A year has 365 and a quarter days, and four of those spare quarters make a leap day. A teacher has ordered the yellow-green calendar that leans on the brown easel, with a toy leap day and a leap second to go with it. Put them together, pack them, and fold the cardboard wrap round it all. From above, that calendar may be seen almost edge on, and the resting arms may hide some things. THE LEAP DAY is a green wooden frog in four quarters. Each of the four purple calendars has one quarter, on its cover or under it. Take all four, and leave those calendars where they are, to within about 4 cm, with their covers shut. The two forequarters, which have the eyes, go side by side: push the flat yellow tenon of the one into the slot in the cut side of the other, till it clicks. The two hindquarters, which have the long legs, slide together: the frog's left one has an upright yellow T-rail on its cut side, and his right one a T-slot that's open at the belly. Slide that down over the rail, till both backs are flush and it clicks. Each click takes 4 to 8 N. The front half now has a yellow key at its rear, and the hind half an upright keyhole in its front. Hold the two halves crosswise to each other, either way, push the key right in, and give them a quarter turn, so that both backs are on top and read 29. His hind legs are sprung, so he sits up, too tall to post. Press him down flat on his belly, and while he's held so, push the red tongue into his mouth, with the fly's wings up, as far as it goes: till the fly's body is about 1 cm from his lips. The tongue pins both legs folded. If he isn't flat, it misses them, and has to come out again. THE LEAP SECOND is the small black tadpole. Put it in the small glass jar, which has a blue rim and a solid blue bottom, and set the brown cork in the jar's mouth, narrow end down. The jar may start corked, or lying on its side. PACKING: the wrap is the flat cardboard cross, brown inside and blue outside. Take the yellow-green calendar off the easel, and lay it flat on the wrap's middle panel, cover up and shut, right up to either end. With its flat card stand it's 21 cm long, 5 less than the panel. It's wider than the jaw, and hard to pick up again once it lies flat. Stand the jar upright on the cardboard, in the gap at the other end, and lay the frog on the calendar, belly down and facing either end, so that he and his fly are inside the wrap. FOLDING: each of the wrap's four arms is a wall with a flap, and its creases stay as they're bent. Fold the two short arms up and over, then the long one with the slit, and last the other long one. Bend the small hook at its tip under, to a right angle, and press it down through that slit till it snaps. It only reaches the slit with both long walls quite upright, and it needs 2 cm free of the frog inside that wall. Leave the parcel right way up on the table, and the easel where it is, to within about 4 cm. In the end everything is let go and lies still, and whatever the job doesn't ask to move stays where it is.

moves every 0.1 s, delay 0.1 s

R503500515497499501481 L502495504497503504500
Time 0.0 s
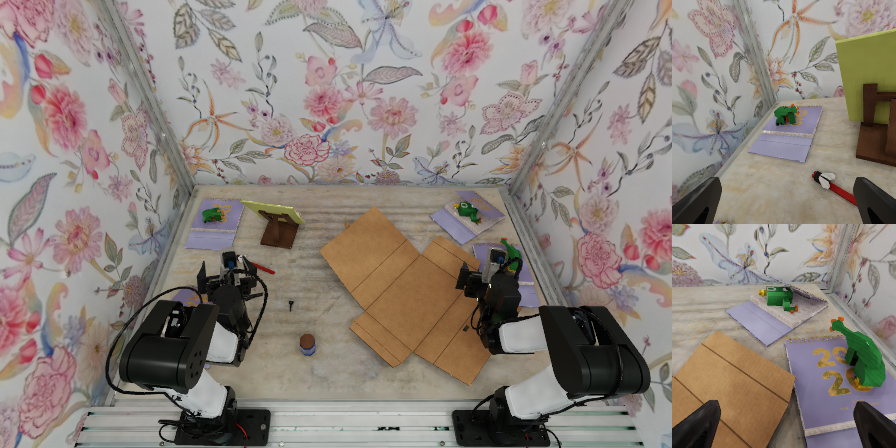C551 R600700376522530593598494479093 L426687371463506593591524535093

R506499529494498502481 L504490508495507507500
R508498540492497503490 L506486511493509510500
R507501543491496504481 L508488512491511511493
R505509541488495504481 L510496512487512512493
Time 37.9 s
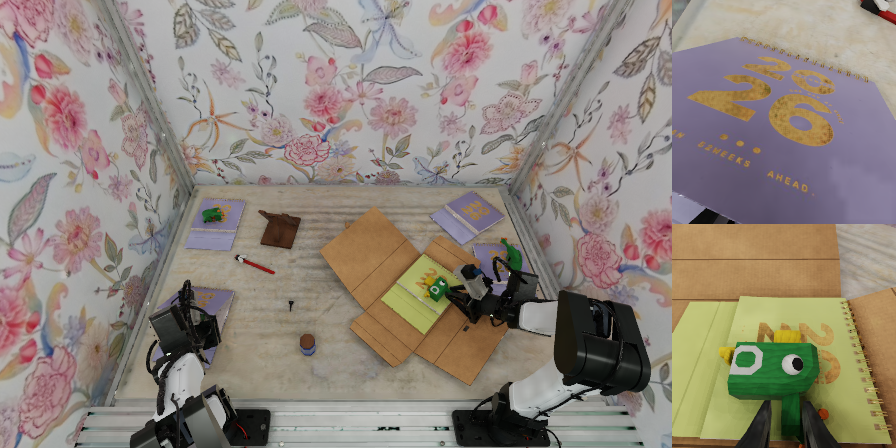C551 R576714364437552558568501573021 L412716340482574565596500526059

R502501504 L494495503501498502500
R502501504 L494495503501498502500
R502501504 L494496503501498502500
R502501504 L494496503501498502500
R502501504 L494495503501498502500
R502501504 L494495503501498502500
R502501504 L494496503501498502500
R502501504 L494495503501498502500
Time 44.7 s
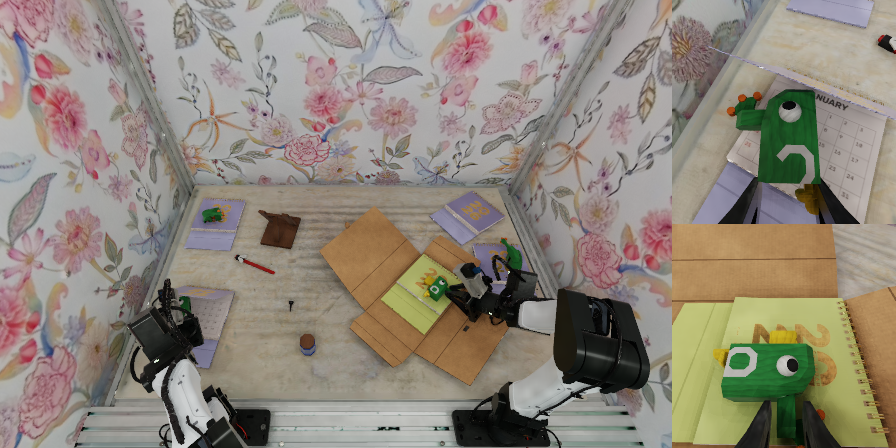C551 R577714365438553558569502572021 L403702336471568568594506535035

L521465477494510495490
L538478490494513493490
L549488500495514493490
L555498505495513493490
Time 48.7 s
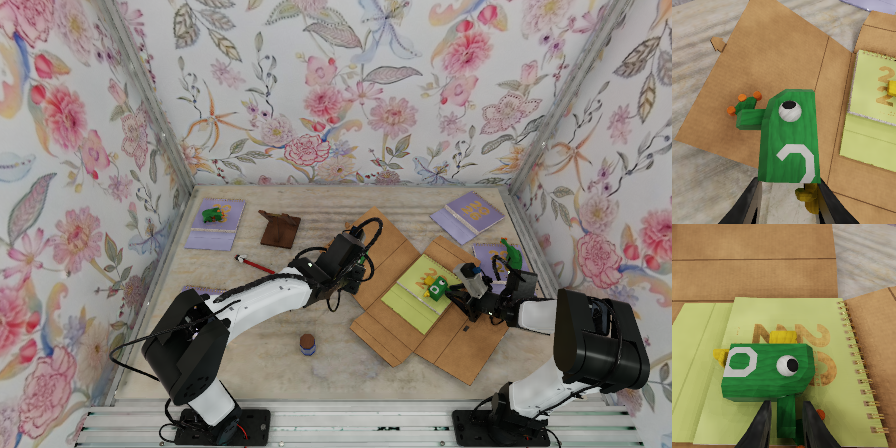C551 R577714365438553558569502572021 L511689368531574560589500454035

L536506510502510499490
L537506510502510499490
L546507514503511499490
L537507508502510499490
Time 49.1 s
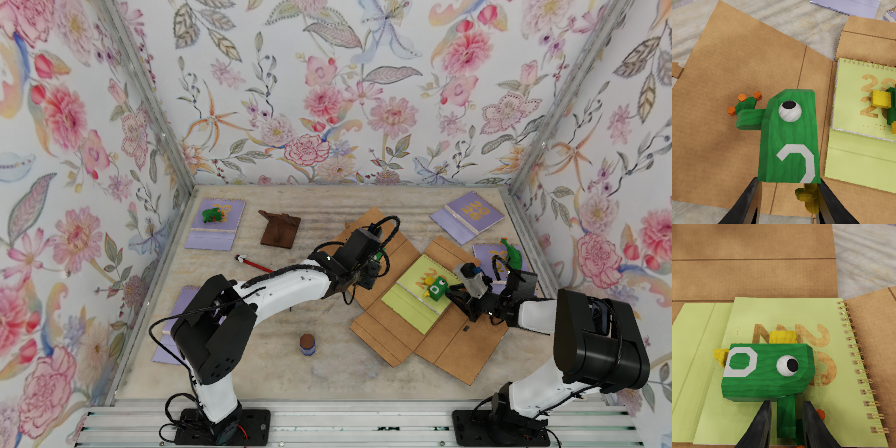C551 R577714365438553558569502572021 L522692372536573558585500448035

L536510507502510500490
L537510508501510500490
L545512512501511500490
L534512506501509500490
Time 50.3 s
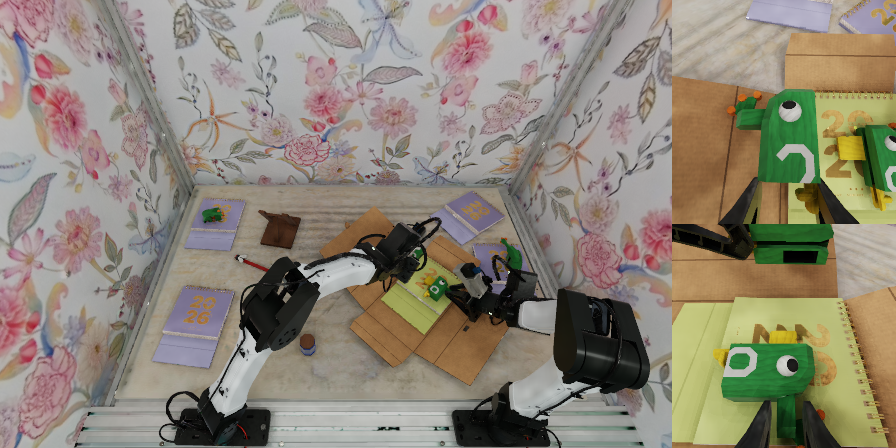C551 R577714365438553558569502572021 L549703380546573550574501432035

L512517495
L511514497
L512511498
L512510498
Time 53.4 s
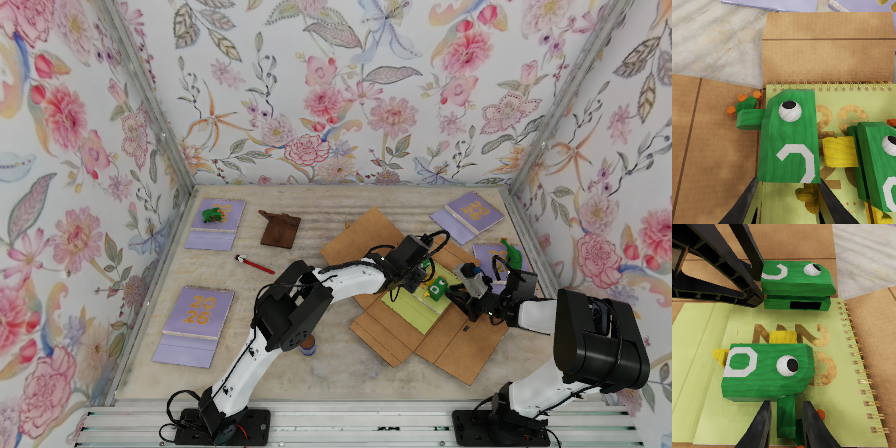C551 R577714365438553558569502572021 L555709378546574550572501431035

L500503500
L496505494
L493506490500499499490
L491507487
L493503488500498498490
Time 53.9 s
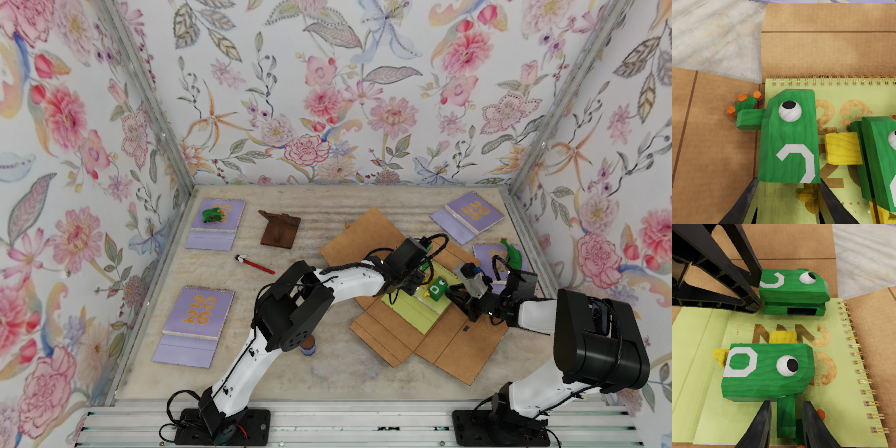C551 R577714365438553558569502572021 L554713377545574549573501432035

L497494491502498497490
L497496491501498497490
L497496491
L498497490
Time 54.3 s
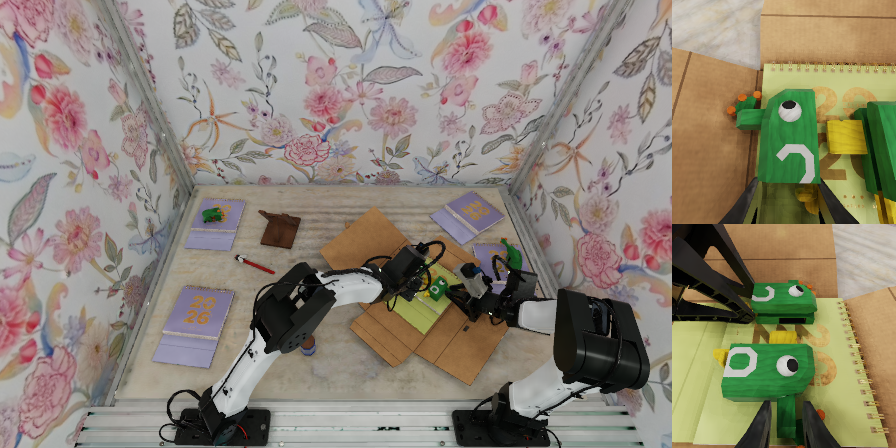C551 R577714365438553558569502572021 L553715375546572551574500433035

L500499488
L501500487
L500500487
L499500489
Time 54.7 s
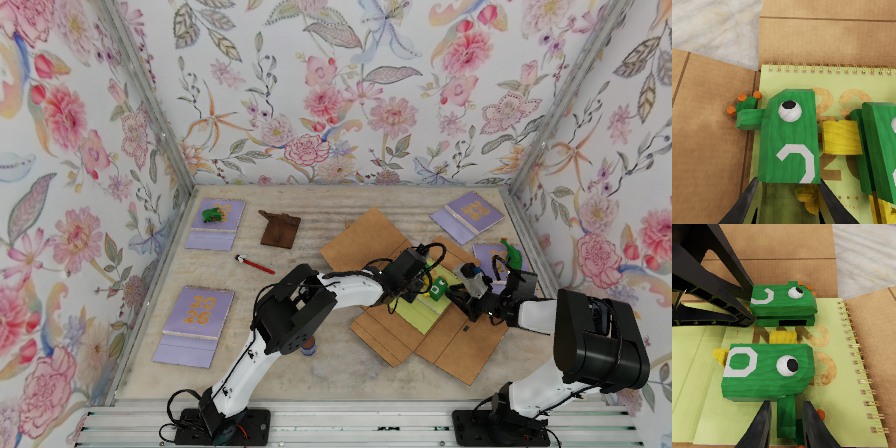C551 R577714365438553558569502572021 L554715374546571553575500434035

L496500491
L496500492
L496500492
L496500492
L496500492
L496500492
L496500492
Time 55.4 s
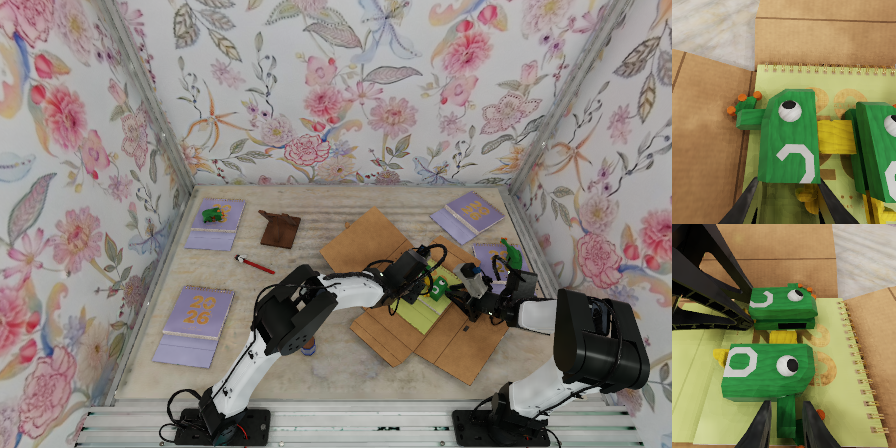C551 R577714365438553558569502572021 L554715374547571553575500434035

L497500494
L497500496
L498500498
L497500498
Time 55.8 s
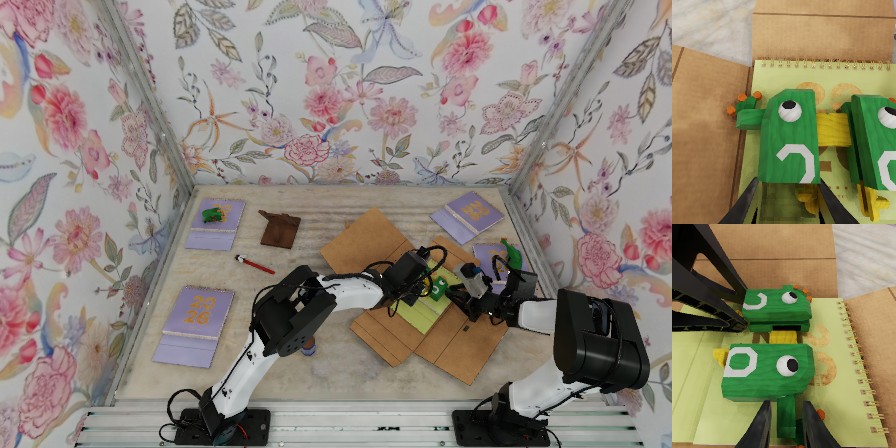C551 R577714365438553558569502572021 L554715372547571552575500434035

L498500499
L498500499
L498500499
L498500499
L498500499
L498500499
L498500499
L498500499
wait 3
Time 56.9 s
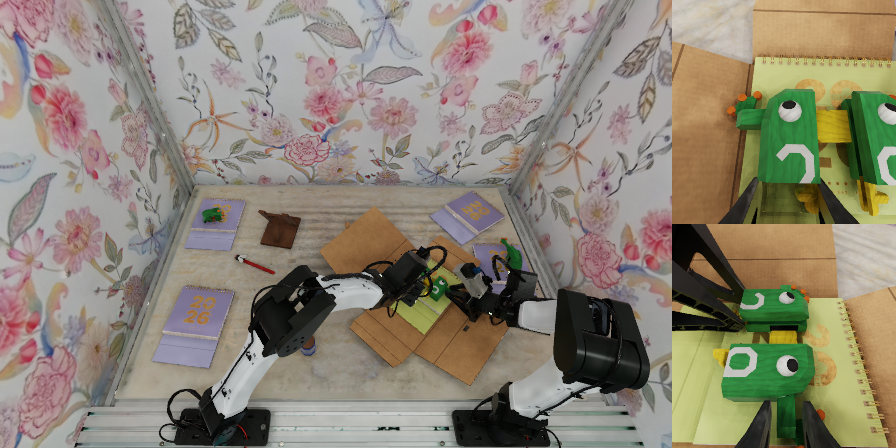C551 R577714365438553558569502572021 L553715372546572552575500434035

hold
L503500499
L506500496
L506500497
L507501494
L509501493
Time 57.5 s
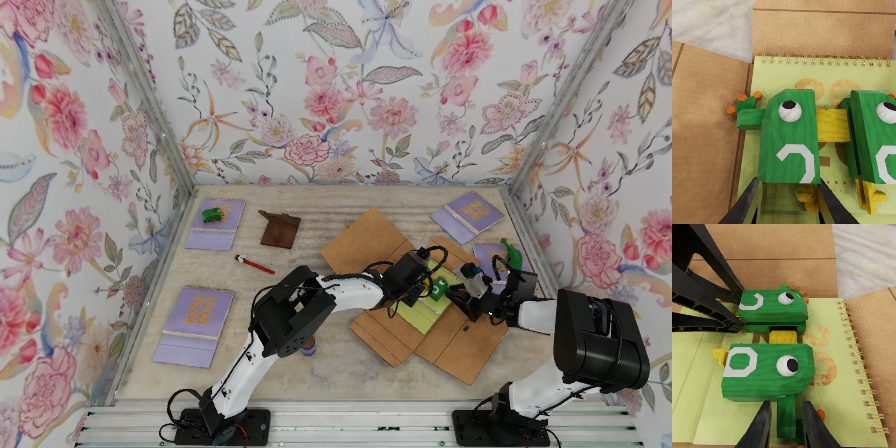C551 R577714365438553558569502572021 L553715371546572552575500434035

L509501493
L510500493
L511500492
L511500493
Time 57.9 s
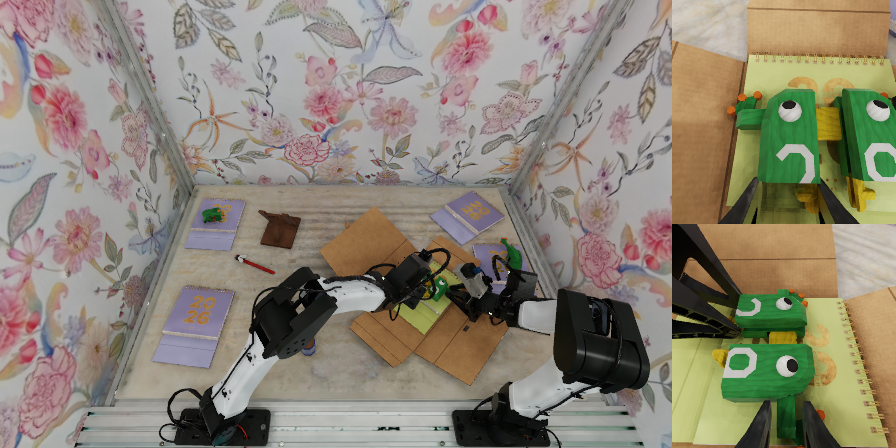C551 R577714365438553558569502572021 L554715370545572552575500434035

L510500495
L508500497
L507500499
L507500500
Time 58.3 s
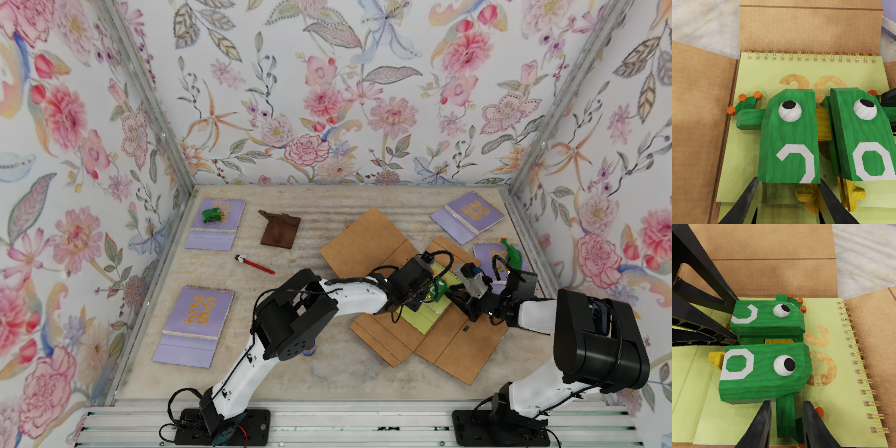C551 R577714365438553558569502572021 L555715368545573552575500434035

L507500500
L507500500
L507500500
L507500500
L506500501
L505500503
L505501503
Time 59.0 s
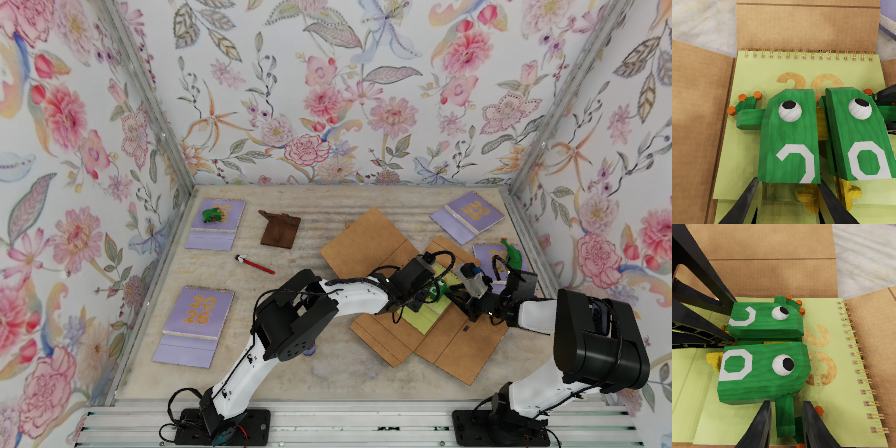C551 R577714365438553558569502572021 L556714367545573551575500434035

L505501503
L505501503
L505501503
L505500503
L505500503
L504500503
L503500503
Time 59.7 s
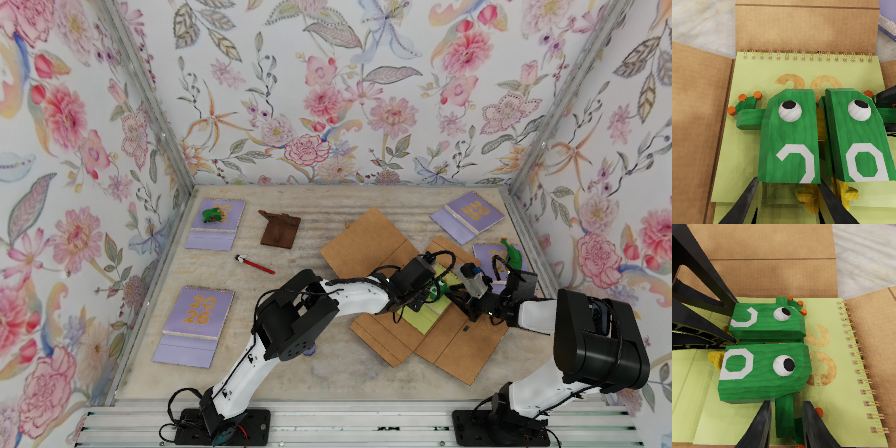C551 R577714365438553558569502572021 L556715368545573551575500434035

L503500502
L503500503
L503500502
L503500503
L503500503
L503500503
L502500503
R508489495502500500500 L502498502501500499514
R516478489 L501496501
R522468484504500500500 L500493500
R515474486 L499494500501500499490
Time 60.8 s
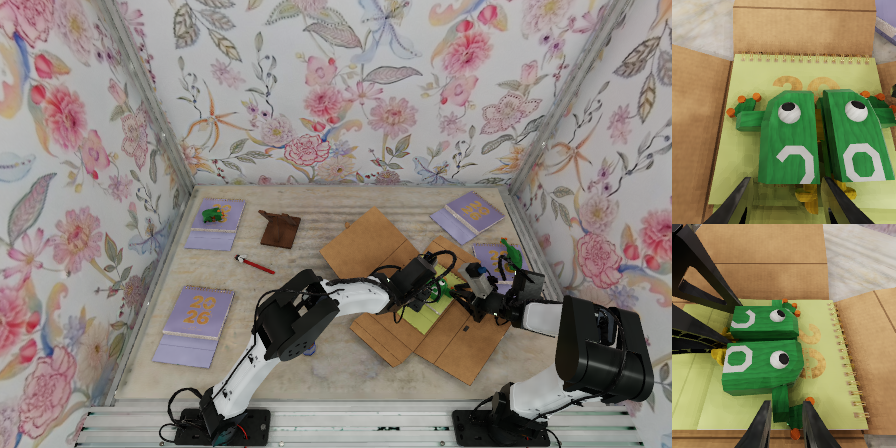C551 R581710364440551561571499571021 L557714368546573551575500433047

R518481490498501500507 L498484499501500499490
R525487494494505499507 L497473498501500498494
R528489496493508499500 L496468498
R532488502493511499511 L495462498
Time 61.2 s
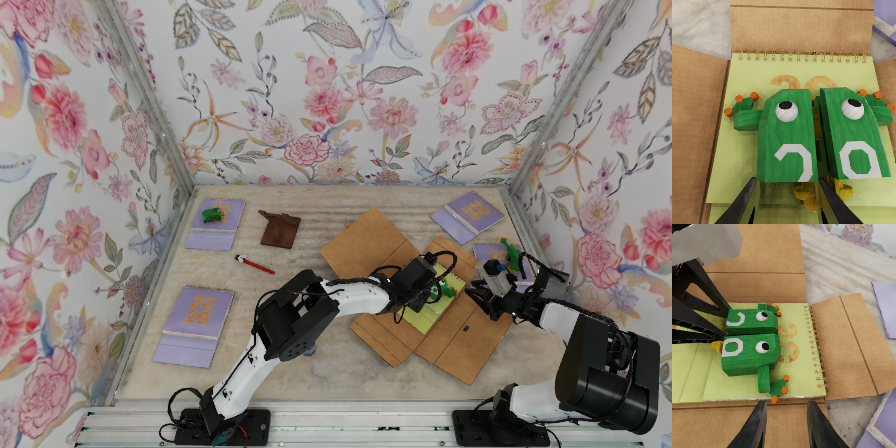C551 R589702362444551565574496567027 L557714367546573550574499433038

R535492506491513499511 L495458498
R536494509491515499506 L494462497
R540495512490517499512 L494472498
R541499512488519500512 L494481498
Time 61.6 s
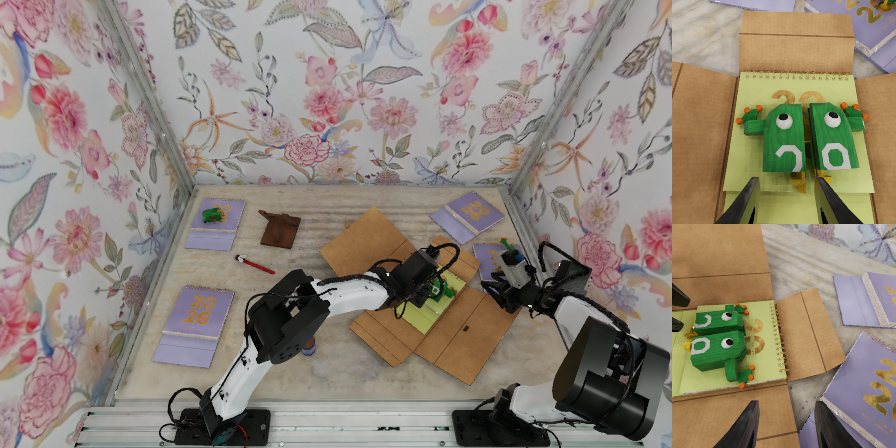C551 R599697365453554570582496558041 L557705367547572551574499433038

R541501512487518501506 L495487499
R542500512488519501509 L495488499
R543500512488520501508 L496488499
R541500511489519500500 L496487500
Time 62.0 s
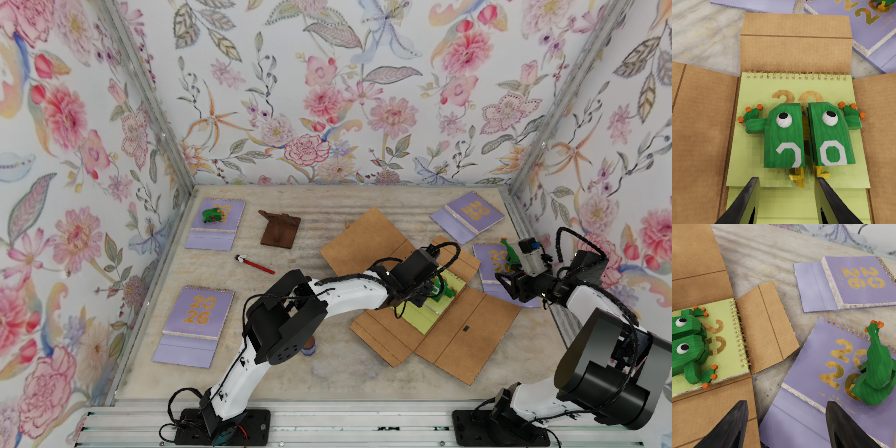C551 R612695370466560572590499544056 L556705366547572550574499433038

R543498512489520500500 L503493501499499501540
R542498512489519500500 L508499503498499503540
R541499511490518500500 L512504503497499505534
R532502507491515500500 L506517501496499507515
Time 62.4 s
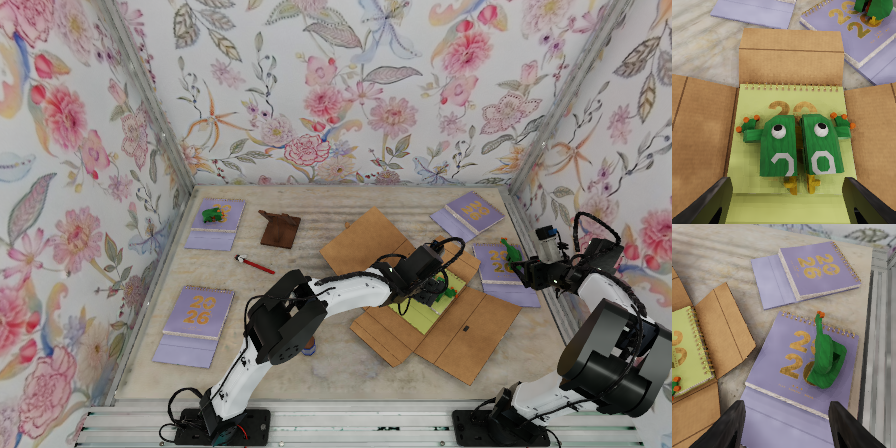C551 R622692374477564573595500530058 L559701367548571551574498433077

R519510507493511500500 L499525498494499510508
R510515509494507501500 L496523499495498509500
R506516512495505500500 L498515501496498507500
R506513515497503499500 L498511501497498506500
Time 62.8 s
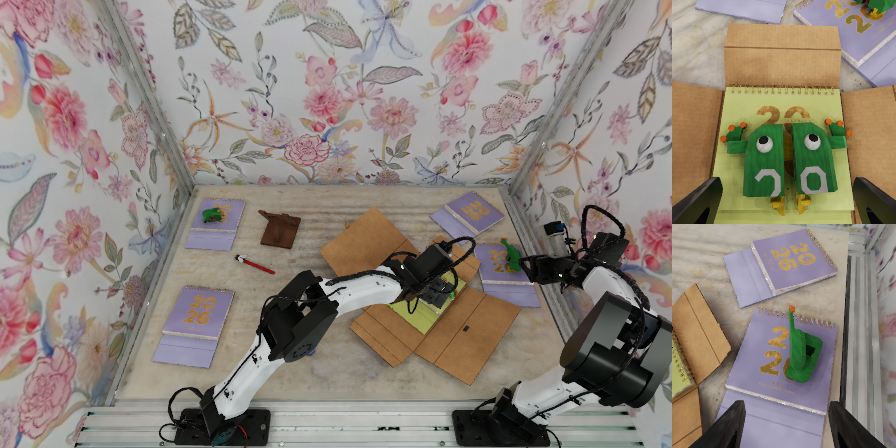C551 R629693376485569571598502519058 L564704367546575548574499432091

R506507515499503498500 L497510500497499506500
R508504515501503498500 L496511500498499506500
R507504515501503498500 L495513500498499506500
R506505515500502498500 L496513500498498506500
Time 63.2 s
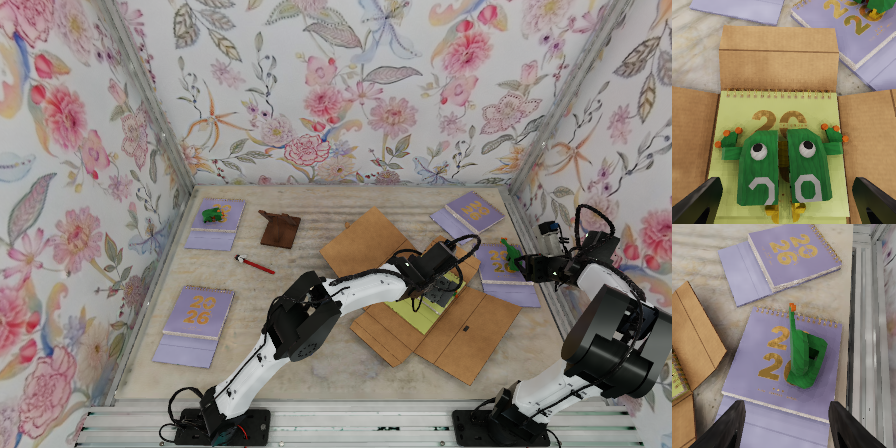C551 R628696379486570570598502518058 L566704368545576547574499432091

R506506514 L496513501498498506500
R507504512500502498500 L495511501498498505500
R507502509501502498500 L492510501498498505500
R507501508501502498500 L491510501499498505500
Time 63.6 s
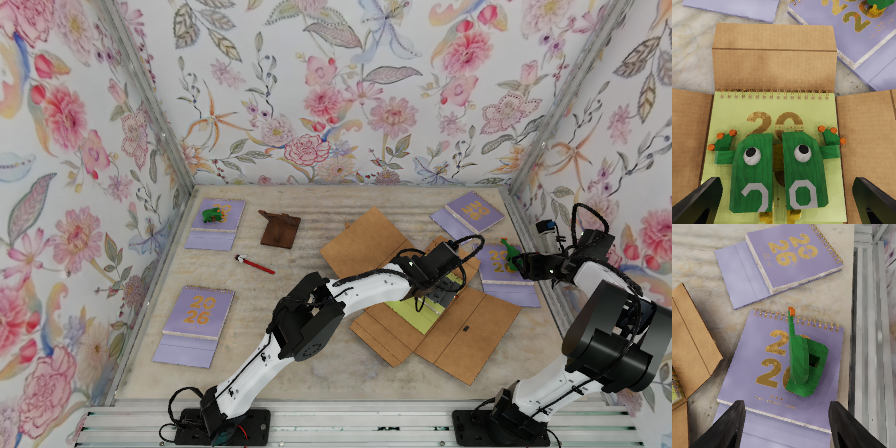C551 R628697381486570570598502518058 L567705368544577546573499432091

R506501507 L492510501499498504500
R505502506 L492510501499498504500
R505503505 L492510501499498504500
R505503505 L492510501499498504500
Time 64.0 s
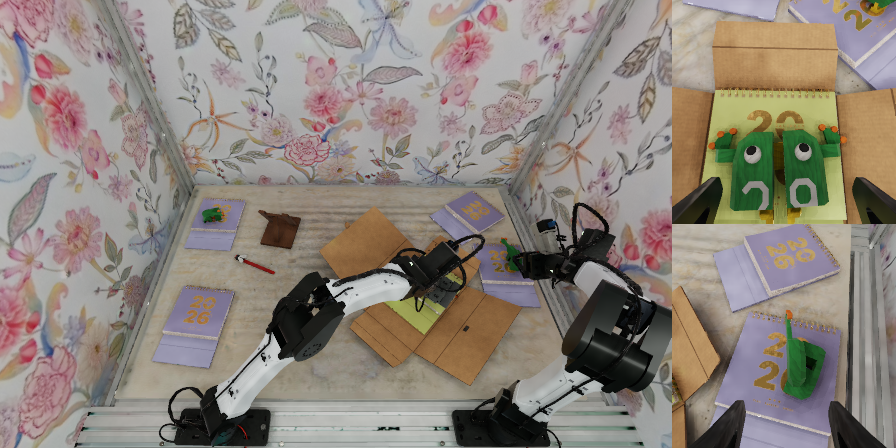C551 R628697382486569571598502518058 L567705368543577546574499432091

R505503505 L492510501499498504500
R505503505 L492510501499499504500
R505503505 L493509502500499503500
R505503505 L494507502500499503500
R504502505 L495506502
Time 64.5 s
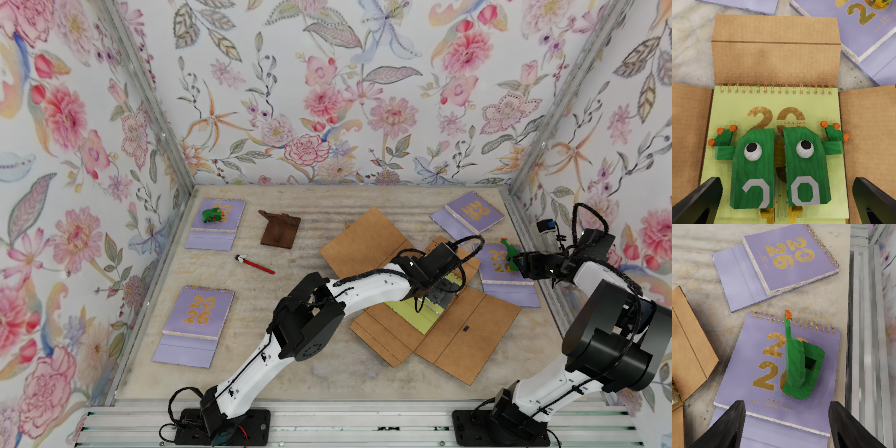C551 R629697382487570571599501517058 L566706367542578546574499433091

R503500504 L495506502
R502499502 L495506502
R502499502 L495505502
R501499501 L495504502
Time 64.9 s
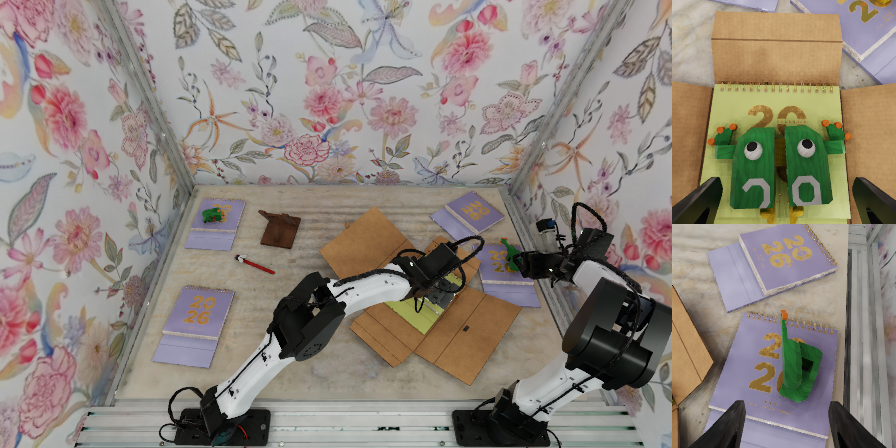C551 R629698382488570570599501516058 L566706367542579546574500433091

L495504502
L495504502
L495504502
L496504501
L497504500
L497504500
L498504500
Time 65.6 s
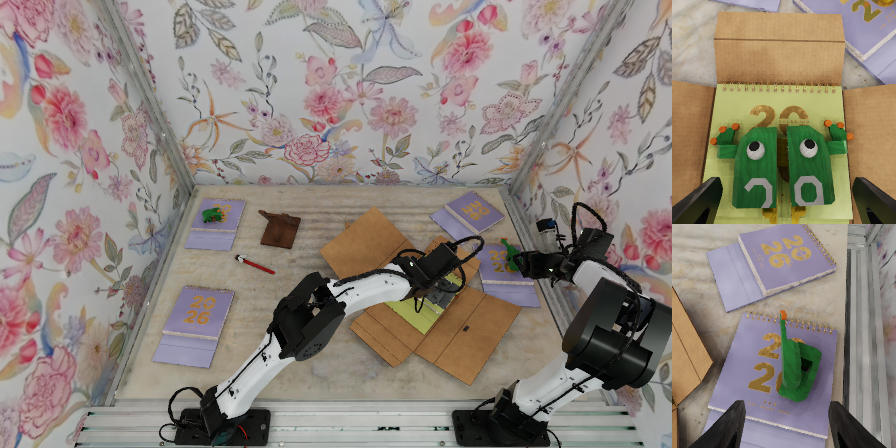C551 R630698383488570571599501516058 L566706368541579546574500433091

L498504499
L498504499
L498504499
L498504500
R500506507 L498513500500499501500
R499511513 L498522501500498501500
R499511512 L498522501
R500512511 L500521503
R502509511 L502514504500498499500
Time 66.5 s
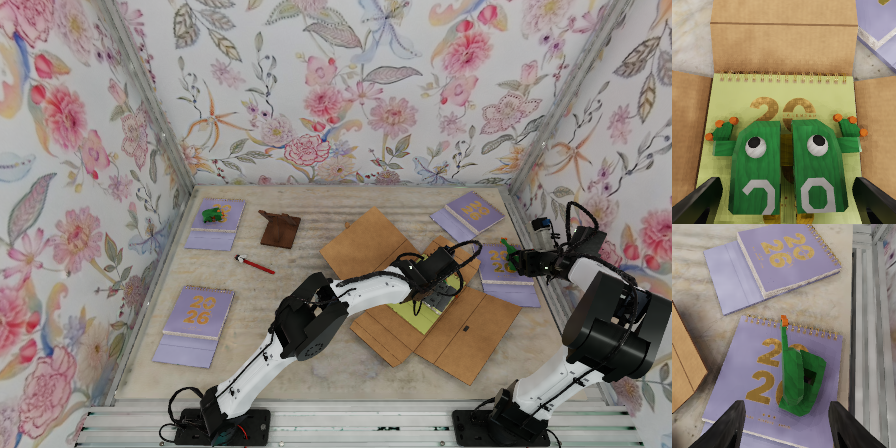C551 R629701386487570570599501517058 L565711367539580546575502434091

R502509512 L504509505501498498500
R501507509 L504506504501498498500
R501505507 L504504504
R501504507 L504502504
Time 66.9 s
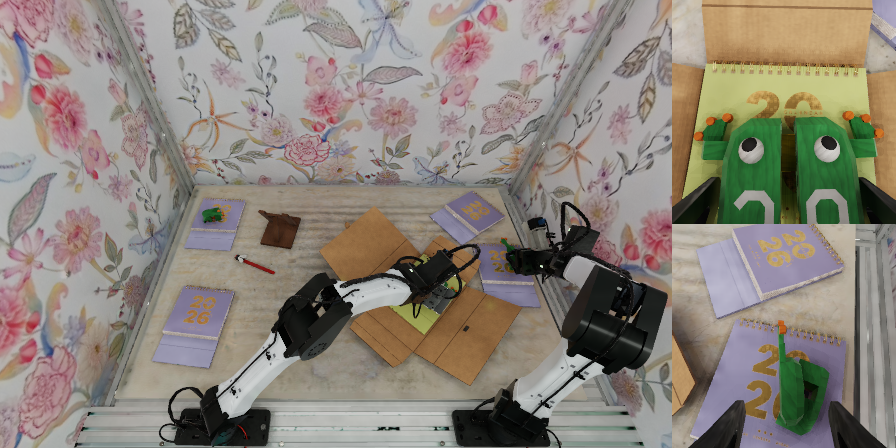C551 R629704389487570570599501517058 L565715368538580546576502435091

R501505508 L505501505
R500507507 L505501505
R500507507 L505501505
R501506506 L506500504
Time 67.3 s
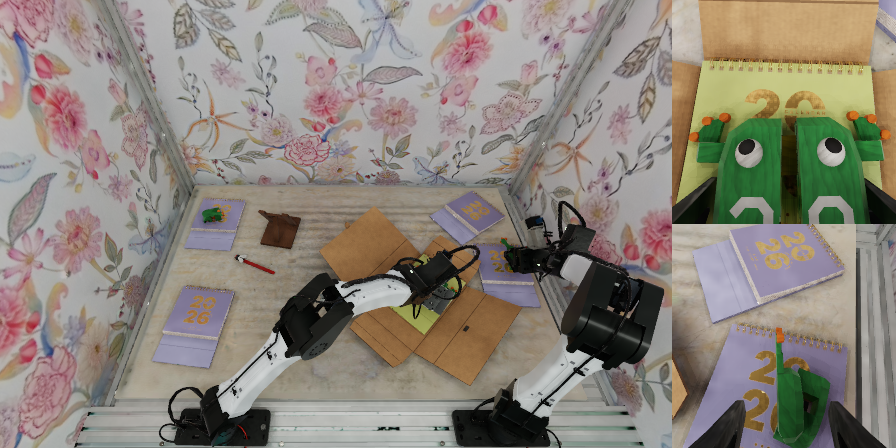C551 R629705391488570570599501517058 L565716368537580546576502435091

R501504504 L505500504
R501502502 L505500503
L504500503
L504500503
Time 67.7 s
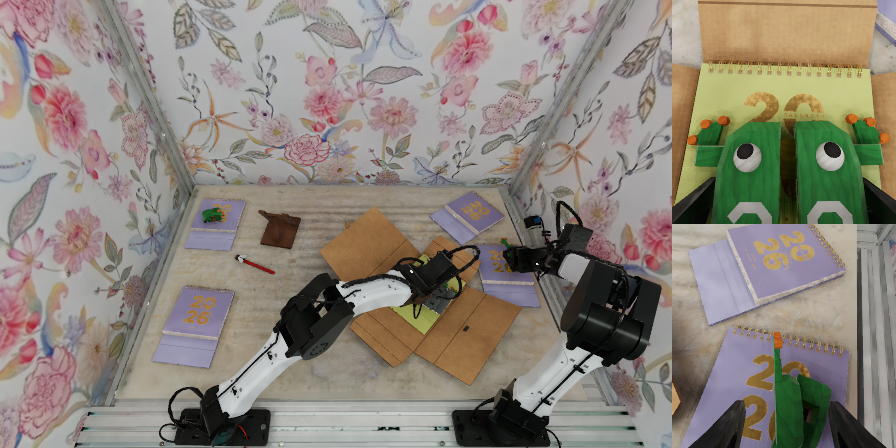C551 R629706392488570571599500516058 L565716368538580547576502435091

L503500503
L503500503
L503500502
L503500502
L503500502
L503500503
L503500503
L503500502
L503500502
L502500502
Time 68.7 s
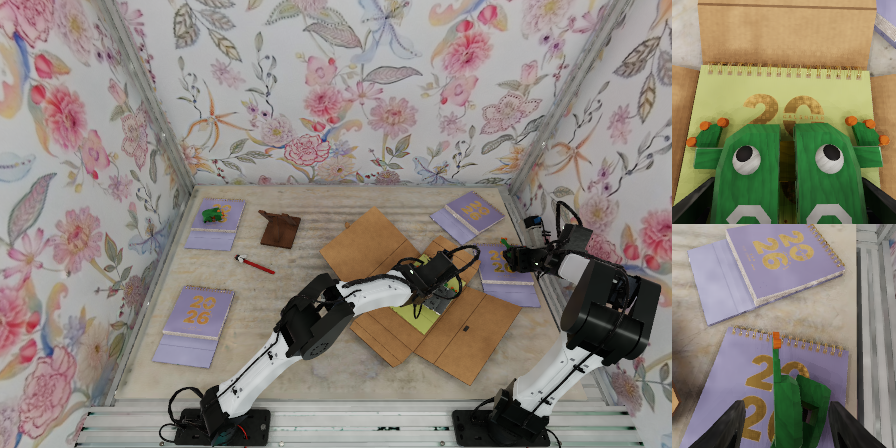C551 R629706392488570571599500516058 L566716369538580547576502435091

L502500502
L502500502
L502500502
L502500502
L502500502
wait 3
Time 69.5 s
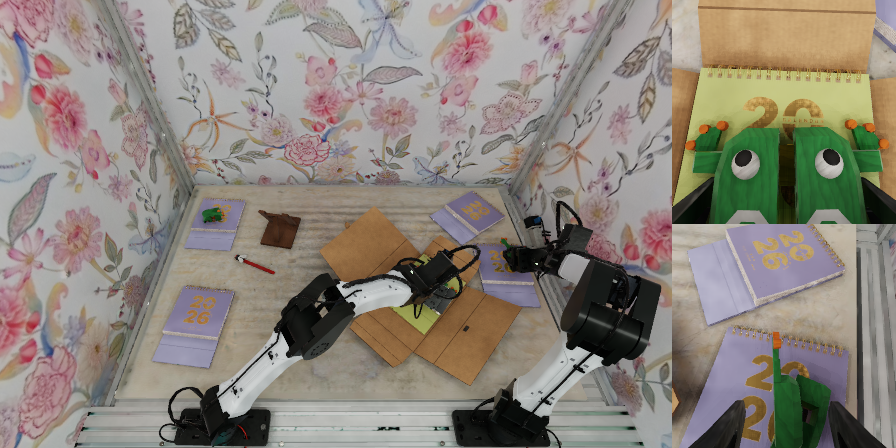C551 R629706392488570571599500516058 L566716369539579547576502435091

hold
L500500500500500500470
L500500500500500500470
L500500500499500500484
L500500499499500500485
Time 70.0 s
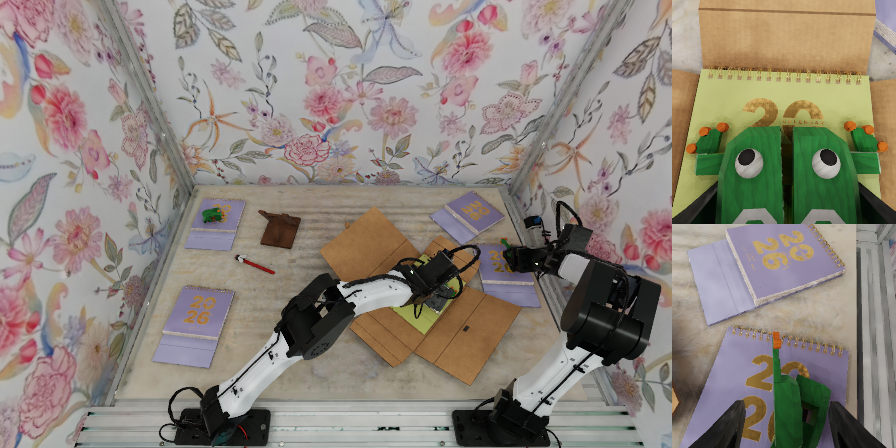C551 R629706392488570571599500516058 L566716369539579548576502435077

L500500499499500500485
hold
hold
hold
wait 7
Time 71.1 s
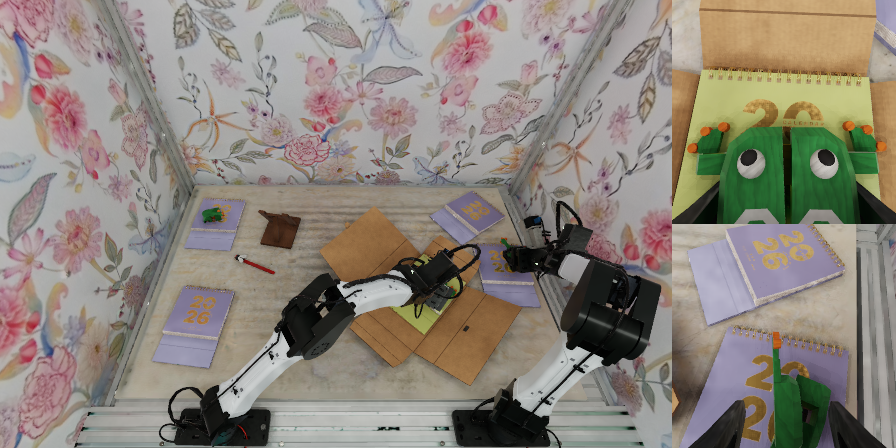C551 R629706392488570571599500516058 L566716369539579548577501436075

hold
hold
hold
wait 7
L500500499500500500460
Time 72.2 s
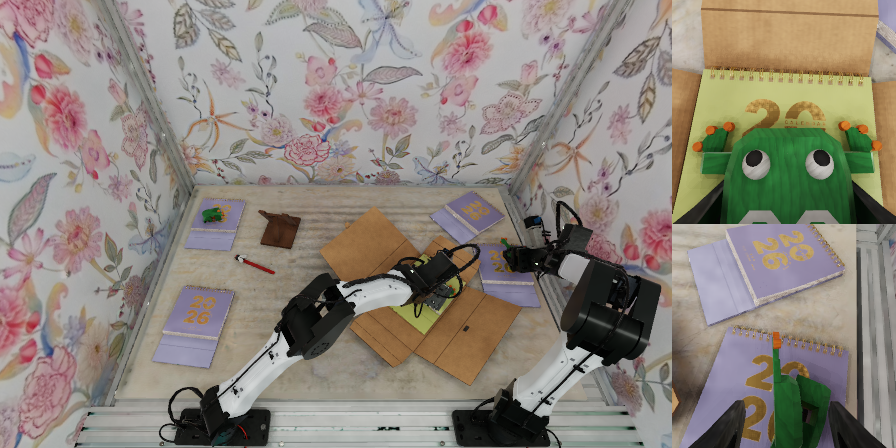C551 R629706392488570571599500516058 L566716370539579548577501436072

L500500499500500500460
L500500500500500500460
hold
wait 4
R500500500500501500460 L496495502500508500490
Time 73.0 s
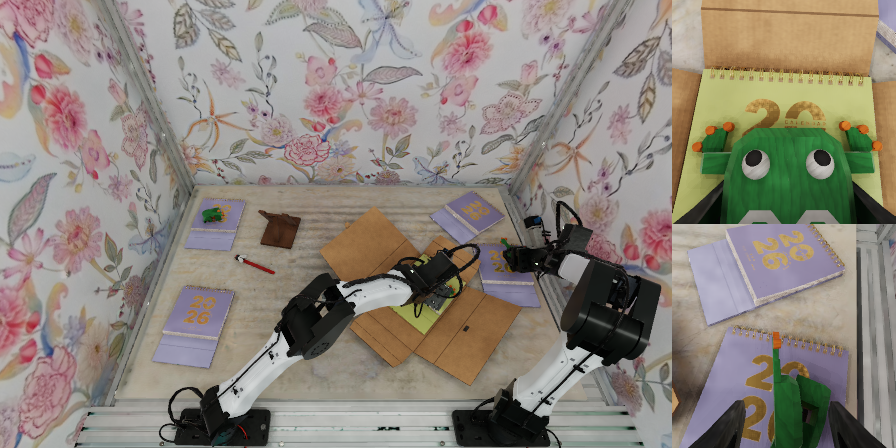C551 R629706392488570571599500516058 L566716370539579548577501436071

R500500500500501500460 L492489505500516500490
R500501500500500500462 L492487504500522500490
R500501499500500500481 L493485503501525499490
R500501499499500500483 L497486503502526499490
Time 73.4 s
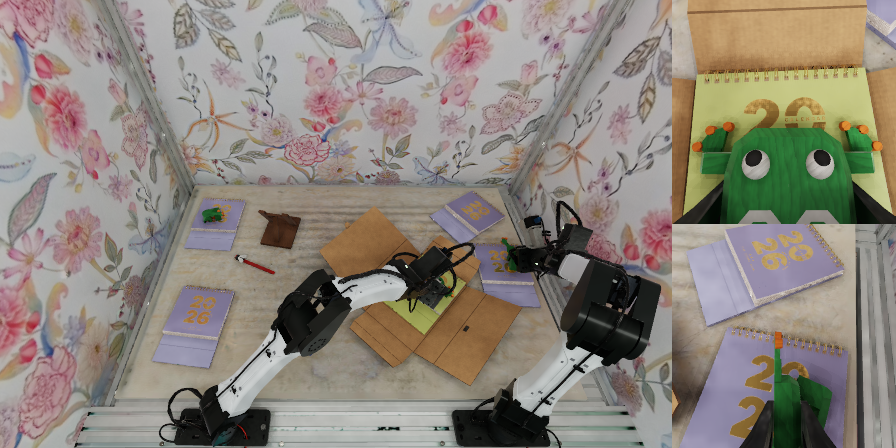C551 R629706392488570571599500516017 L565716370544580541568501426071

R500500500500500500483 L499486502502526498490
R500500500500500500483 L501492500502527498490
L502498498501528499490
R503487493 L504499498501528498490
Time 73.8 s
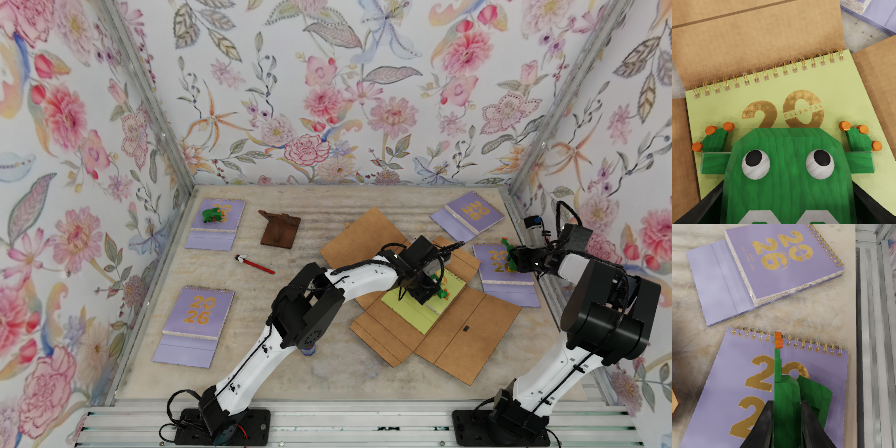C551 R629706392488570571599500516017 L563716371551581529549501413071

R506475486 L506501498501528498490
R505474486 L506501498501521497490
R501469489 L504501497501514498490
R497466496 L503501496501508498490
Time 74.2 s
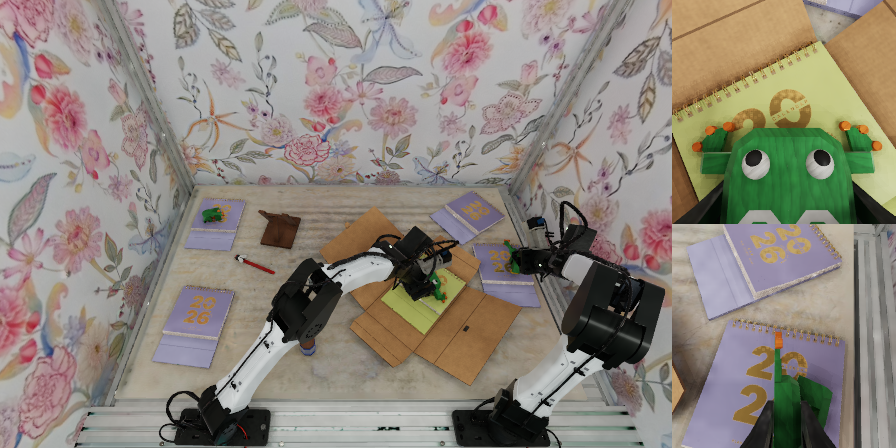C551 R630706390488571569599502515017 L563716372556581518530500405071

R495471499503498499490 L504501497501506498490
R497475499503498499490 L504501498500504498490
R498480499503498499490 L503501498500503498519
R498482500503498499490 L503501499500502498519
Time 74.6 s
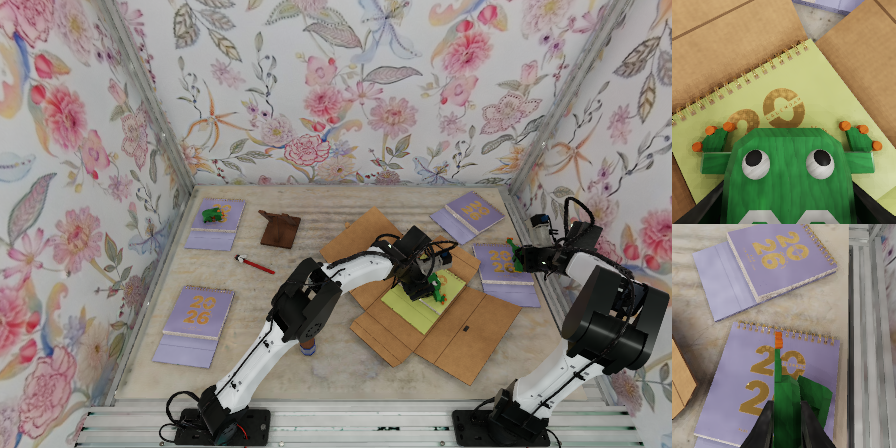C551 R630702389489572569599502514017 L563716371557581515525501403071

R499481501503498498490 L503501499501502499517
R499480501504498498490 L503501500
R499480501504498498490 L503501501
R499480501504498498490 L502501502
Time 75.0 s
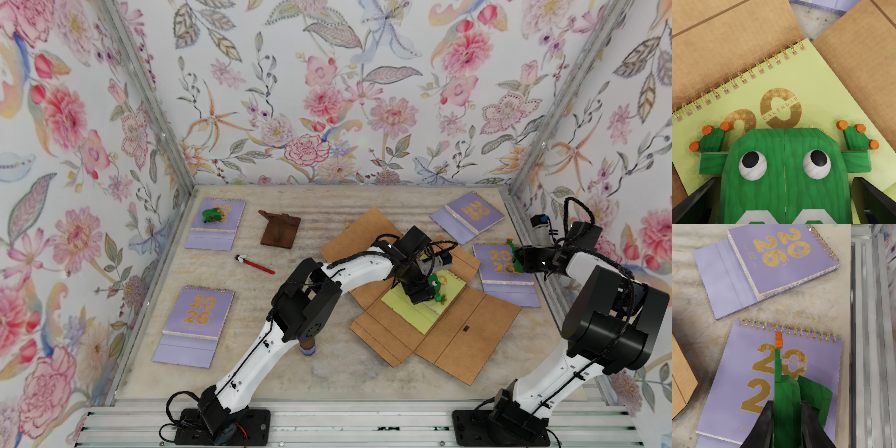C551 R630702388488572568599503514017 L563716370557581514525500403089

R500480502504498498490 L502485501502501498500
R500480502504498498490 L502470499503501497500
R500480502504498498490 L502457497503501496500
R500481501504498498490 L496445499503499496500
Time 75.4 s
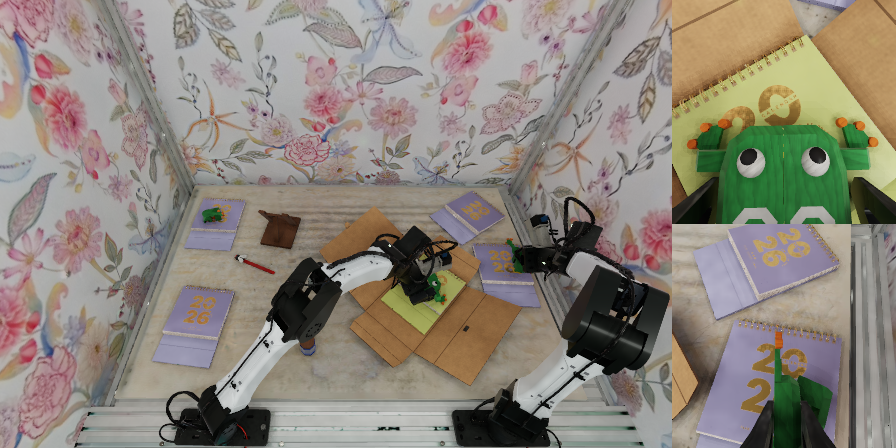C551 R630702388488572568599503514017 L563716370556581513525499403089

R499481501504498498490 L493432502504496496500
R499481501504498498490 L485428506505492495500
R499481501504499498490 L477431509505489496500
R499481501504498498490 L473445509504488498500
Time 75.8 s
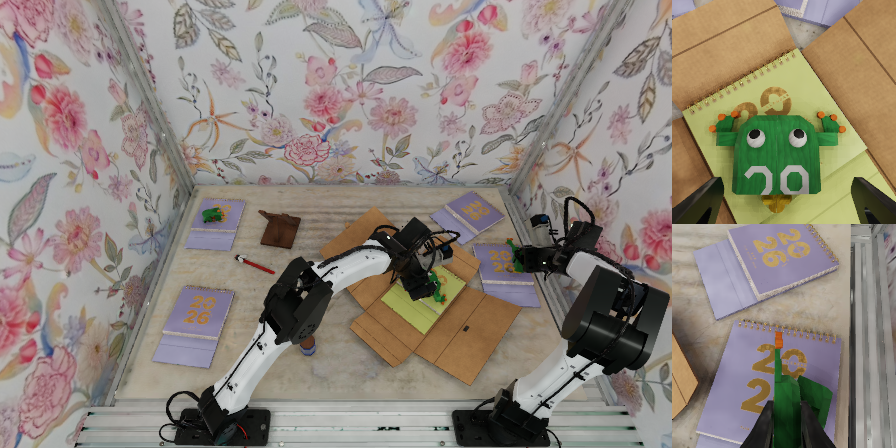C551 R630702388488572568599503514017 L560704368556581514527498404089

R499481501504498498490 L466456513503485499500
R499481501504498498490 L463463515503483500500
R499481501504499498490 L461463515503482500500
R499481501504499498490 L472465514504486499500
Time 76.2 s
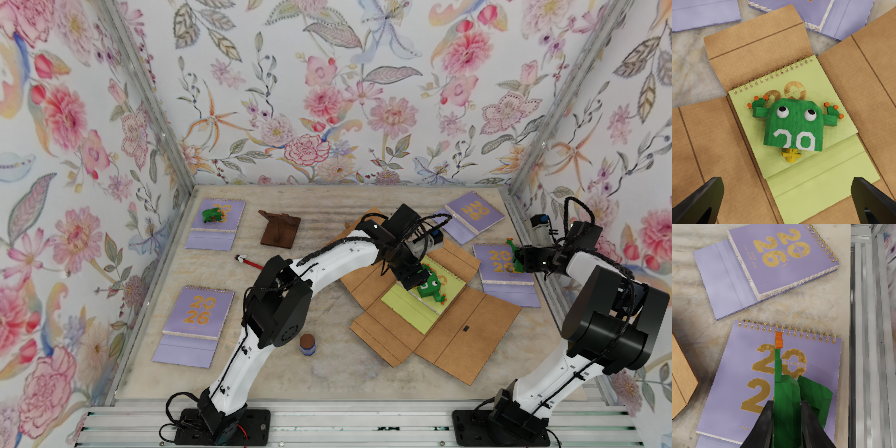C551 R630702388488572568599503514017 L551693370553582521539499408089

R500483502504499498490 L471462515505485498496
R499487501503499499490 L468463515505484498500
R499488501 L461462516505482498500
R499488501 L469466514505485498500
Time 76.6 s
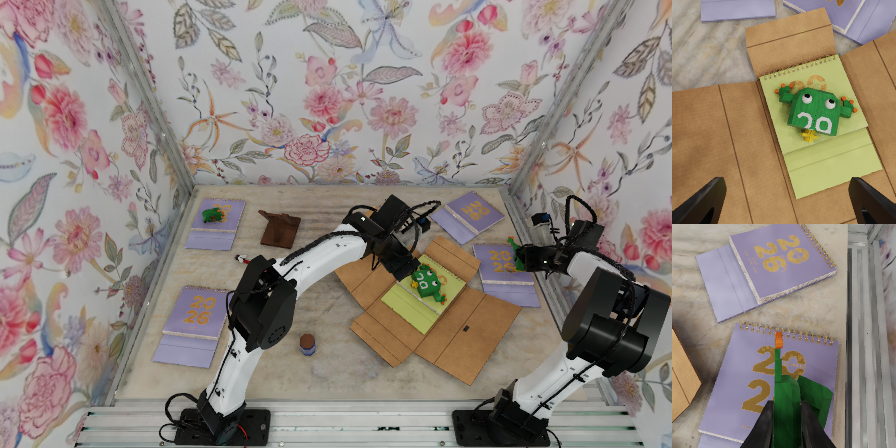C551 R630700388489572569599502514017 L542687373549582529550500414086

R499488501 L468466515505484498500
R499488501 L466467514505483498500
R499488501 L460468515504482499500
R499489501 L455465517505480499500
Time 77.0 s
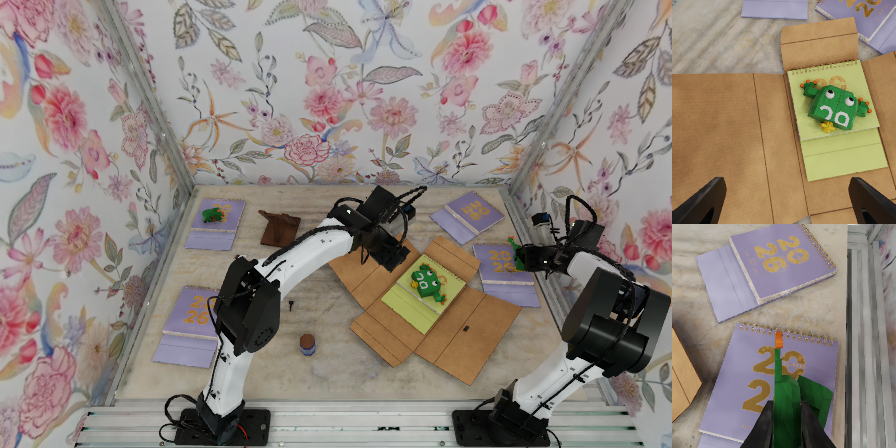C551 R630699388489571569599501514017 L533680377545582536562500421086

R500492502 L454464518506479498500
R500496501 L456467515506480498500
L455470515505479499494
L454471516505479499494
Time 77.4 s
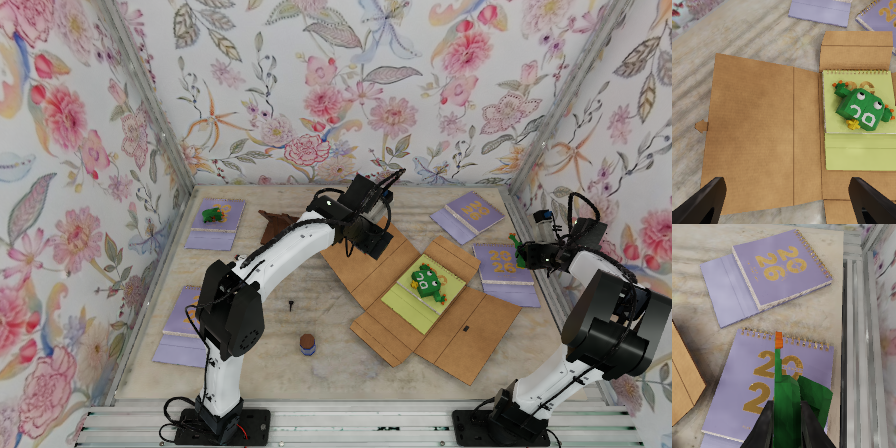C551 R630697389489570571599500515017 L521673381538581545575502434085

L456473515505480499500
L455473515506479499500
L454472515506478499500
L457474514506480499500
